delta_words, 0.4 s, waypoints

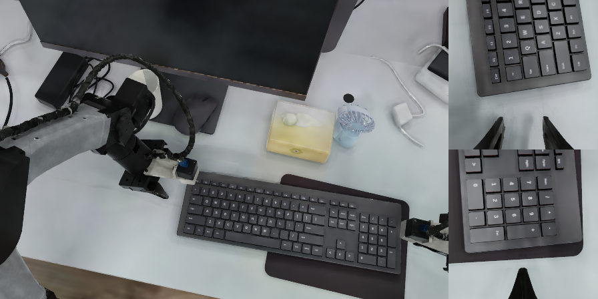R 368 776 140, -42 88 19, 24 -9 97, 0. L -114 779 257, 43 88 -20, -30 -7 -95, 44. Camera 811, 0 92 39, 100 0 0

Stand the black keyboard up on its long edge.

R right 18 down 9 away 63 tipnear 5 ccw 4 tipleft 2 L right 20 down 13 away 40 tipaway 13 cw 9 tipright 3 open 6
